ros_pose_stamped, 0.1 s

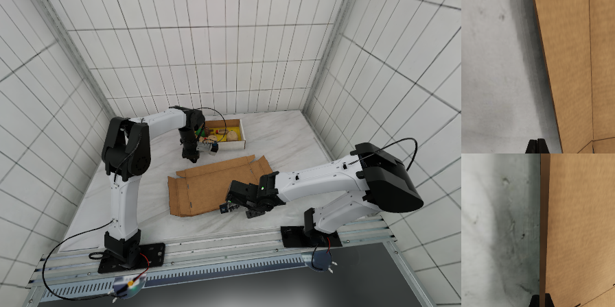R 144 -102 32, 46 6 -89, 88 15 46, 2. L 357 106 50, -5 -2 -100, -100 3 5, 0. Camera -164 -1 675, 66 -7 -75, -11 -99 0
right_pose: {position: {x: 0.1443, y: -0.1015, z: 0.0320}, orientation: {x: 0.629, y: 0.740, z: 0.177, w: 0.158}}
right_gripper: {position: 0.0023}
left_pose: {position: {x: 0.3570, y: 0.1060, z: 0.0502}, orientation: {x: 0.695, y: -0.718, z: -0.010, w: 0.025}}
left_gripper: {position: 0.0000}

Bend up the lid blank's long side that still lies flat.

right_pose: {position: {x: 0.1441, y: -0.1015, z: 0.0318}, orientation: {x: 0.629, y: 0.741, z: 0.176, w: 0.157}}
right_gripper: {position: 0.0000}
left_pose: {position: {x: 0.3591, y: 0.1107, z: 0.0120}, orientation: {x: 0.701, y: -0.711, z: -0.043, w: 0.034}}
